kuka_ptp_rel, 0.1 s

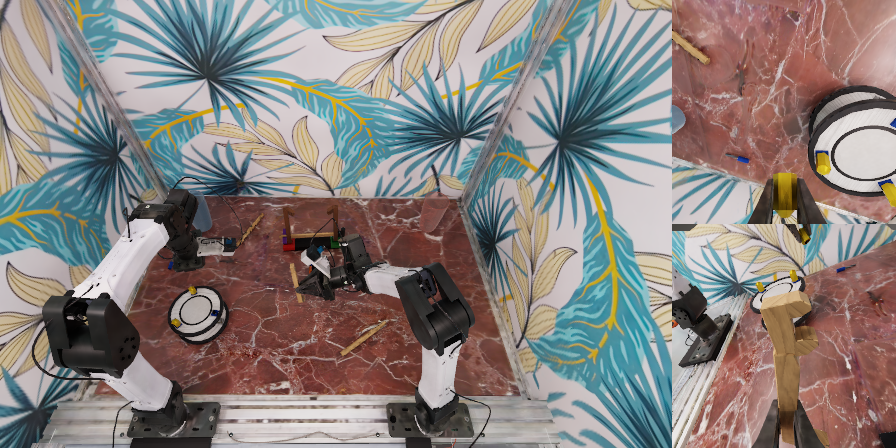R joints 27 110 58 7 -65 -20, 298 20 120, -15 94 -30, 93 3 -36, 11. L joints -3 96 87 -71 -2 75, 344 293 174, 17 3 -99, -96 -21 -17, 16. Camera -110 -60 911, 63 -2 -78, 0 -100 2

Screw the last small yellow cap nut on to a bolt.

R: GRIP(0.0)
L: PTP_REL {A1 -3.33, A2 -0.76, A3 -1.61, A4 -1.13, A5 -2.96, A6 -1.53}
L: GRIP(0.0)
